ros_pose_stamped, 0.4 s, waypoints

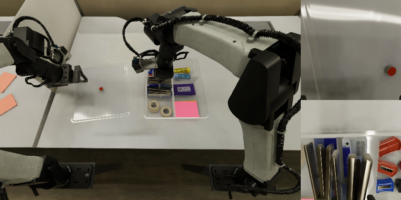R 364 -32 85, -3 11 -99, 100 0 -3, 30. L 350 325 77, 26 -20 -94, 4 -97 22, 93. Camera 51 1 548, 42 1 -91, 1 -100 -1
right_pose: {position: {x: 0.3637, y: -0.0318, z: 0.0852}, orientation: {x: -0.705, y: -0.707, z: -0.030, w: 0.048}}
right_gripper: {position: 0.0296}
left_pose: {position: {x: 0.3502, y: 0.3251, z: 0.0773}, orientation: {x: 0.986, y: 0.035, z: 0.126, w: 0.108}}
left_gripper: {position: 0.0935}

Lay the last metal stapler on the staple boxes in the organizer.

right_pose: {position: {x: 0.3671, y: -0.0297, z: 0.0939}, orientation: {x: -0.698, y: -0.714, z: -0.036, w: 0.043}}
right_gripper: {position: 0.0154}
left_pose: {position: {x: 0.3560, y: 0.3394, z: 0.0656}, orientation: {x: 0.978, y: 0.090, z: 0.140, w: 0.128}}
left_gripper: {position: 0.0936}
